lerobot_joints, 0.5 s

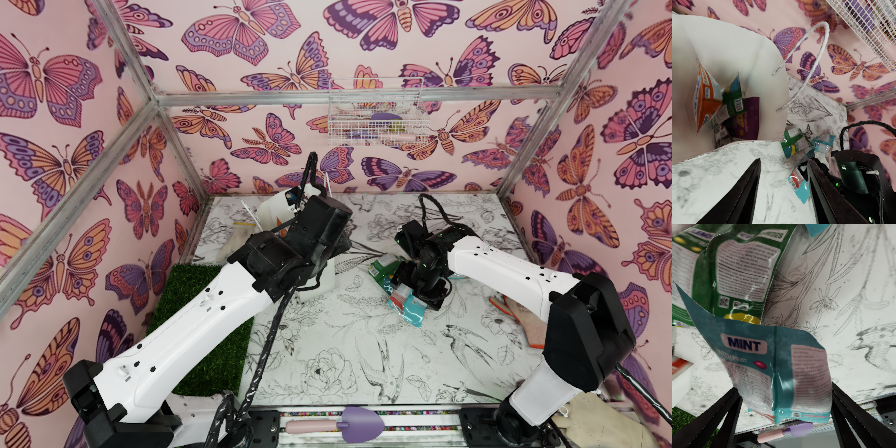R joints 32 101 75 -61 -1 66, 278 -129 93, 3 6 -100, -57 -82 -7, 84. L joints -45 81 86 -48 -23 -57, 318 85 312, 75 -19 -64, 18 -87 46, 48. Camera -52 69 798, 64 0 -77, -1 -100 -1
{"right_j1.pos": 31.7, "right_j2.pos": 101.2, "right_j3.pos": 74.8, "right_j4.pos": -61.0, "right_j5.pos": -1.3, "right_j6.pos": 66.3, "right_grip.pos": 89, "left_j1.pos": -44.8, "left_j2.pos": 81.0, "left_j3.pos": 85.7, "left_j4.pos": -48.3, "left_j5.pos": -23.2, "left_j6.pos": -57.1, "left_grip.pos": 51}

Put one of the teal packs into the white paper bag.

{"right_j1.pos": 30.3, "right_j2.pos": 100.5, "right_j3.pos": 86.9, "right_j4.pos": -72.7, "right_j5.pos": -8.0, "right_j6.pos": 68.2, "right_grip.pos": 84, "left_j1.pos": -56.2, "left_j2.pos": 71.8, "left_j3.pos": 65.3, "left_j4.pos": -25.6, "left_j5.pos": -34.5, "left_j6.pos": -66.8, "left_grip.pos": 80}
